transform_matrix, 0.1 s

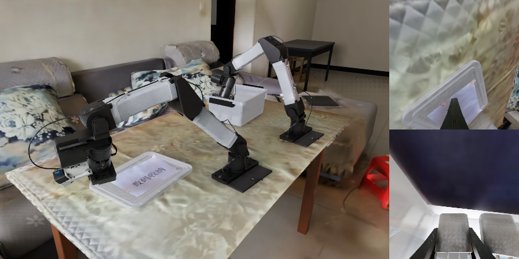R 390 -123 38, 10 41 -91, -99 -5 -13, 42. L 175 662 83, 48 -13 -87, 84 -23 49, 0. Camera -533 988 553, 64 -66 -39, -71 -70 0
right matrix: 0.103 -0.990 0.096 0.390 -0.909 -0.054 0.412 -0.123 -0.403 -0.130 -0.906 0.038; gripper: 0.042
left matrix: 0.267 0.838 0.476 0.175 0.964 -0.233 -0.130 0.662 0.002 0.493 -0.870 0.083; gripper: 0.000

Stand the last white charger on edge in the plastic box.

right matrix: 0.100 -0.991 0.093 0.388 -0.902 -0.051 0.430 -0.123 -0.421 -0.126 -0.898 0.034; gripper: 0.030
left matrix: 0.268 0.838 0.476 0.175 0.963 -0.234 -0.131 0.662 0.002 0.493 -0.870 0.083
